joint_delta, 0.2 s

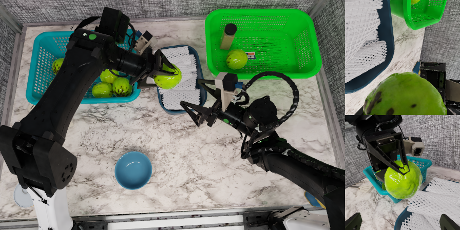R joints 21 94 34 55 -33 14, 367 -68 186, 59 80 -8, 76 -59 -29, 92. L joints -20 131 121 -63 55 -27, 419 6 185, -12 -83 -55, 3 -56 83, 70. Camera 143 5 750, 28 -2 -96, -5 -100 0

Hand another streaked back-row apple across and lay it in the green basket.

R508514519495510500501 L501502500500498499492
